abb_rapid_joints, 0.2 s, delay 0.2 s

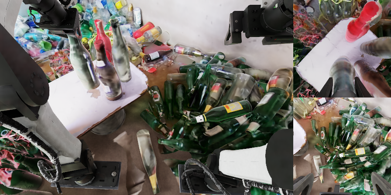R joints -12 77 99 -84 -7 -12, 276 -239 590, 49 1 -87, 3 -100 0, 94. L joints 13 97 104 -73 7 14, 378 265 530, 42 -3 -91, -5 -100 1, 36. Camera -83 -1 832, 58 3 -81, 4 -100 -1
T_ROB_R: MoveAbsJ [-12.0,76.7,99.0,-83.7,-6.6,-12.1], vmax, fine, tool0;
T_ROB_R: g_MoveTo 94.0;
T_ROB_L: MoveAbsJ [12.9,96.5,104.0,-73.4,7.3,14.3], vmax, fine, tool0;
T_ROB_L: g_MoveTo 35.7;

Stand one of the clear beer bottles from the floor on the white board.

T_ROB_L: MoveAbsJ [13.0,96.3,104.2,-70.1,7.5,14.4], vmax, fine, tool0;
T_ROB_L: g_MoveTo 0.0;
